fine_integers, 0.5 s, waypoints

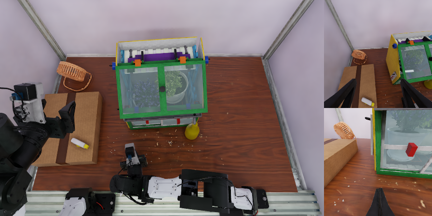R 213 137 65, 96 15 -23, 16 -99 1, 0. L 244 290 411, 91 -9 -40, -10 -99 -1, 79. Camera 9 11 875, 42 0 -91, -2 -100 -1
21326,13679,6523,-23816,-1986,-18914,0,24447,29005,41083,25811,-1382,16920,7947

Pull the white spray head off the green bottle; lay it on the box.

21372,13628,7454,-23675,-1745,-18903,0,24436,28977,41101,25813,-1383,16919,8042
